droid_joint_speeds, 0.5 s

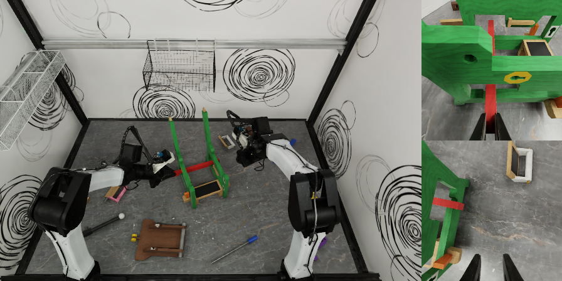R joints 9 107 81 -39 -15 -18, 431 -185 116, 37 33 -87, 53 -84 -9, 24. L joints -14 109 56 3 44 38, 388 89 75, 29 -80 -53, -94 -35 2, 12. Camera -125 -53 897, 64 -1 -77, -1 -100 1

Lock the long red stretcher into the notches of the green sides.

[0.00, 0.00, 0.00, 0.00, 0.00, 0.00, 0.75, 0.00, 0.01, 0.00, 0.01, 0.00, 0.00, 1.00]
